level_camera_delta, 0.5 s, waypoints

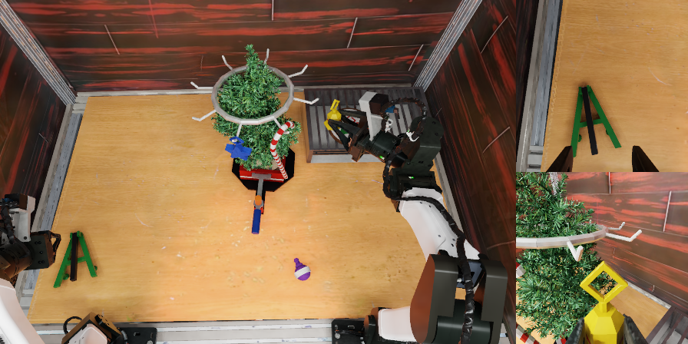R 164 627 450, -77 5 64, 64 4 77, 29. L -463 717 210, -6 82 57, 100 0 9, 42. Camera 924, -1 89 46, 100 2 0

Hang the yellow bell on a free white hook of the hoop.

R495480499507498500471 L500500500500500500499
